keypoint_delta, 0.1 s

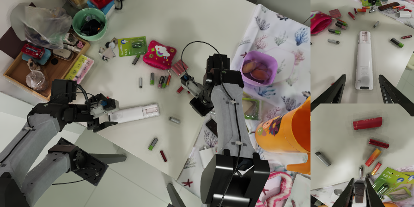R 164 710 176, -3 100 -3, 75 4 66, 25. L -156 705 149, 71 70 14, 20 -1 -98, 73. Camera 758, 0 97 26, 100 0 0

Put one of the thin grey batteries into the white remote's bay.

R500495497508500505502499499 L500502499499500502501503494
